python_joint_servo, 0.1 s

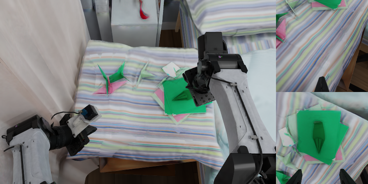R joints -3 102 86 -59 0 69, 389 -163 131, 25 -2 -97, -92 -30 -24, 59. L joints 28 90 56 -54 45 88, 288 158 96, 34 -62 -71, -87 -49 0, 0. Camera 71 34 793, 44 -3 -90, -5 -100 0
right.servo_j([-0.060, 1.784, 1.505, -1.037, 0.005, 1.203])
right.gripper.move(0.059)
left.servo_j([0.488, 1.579, 0.971, -0.936, 0.785, 1.538])
left.gripper.move(0.000)

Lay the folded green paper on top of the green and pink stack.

finish()
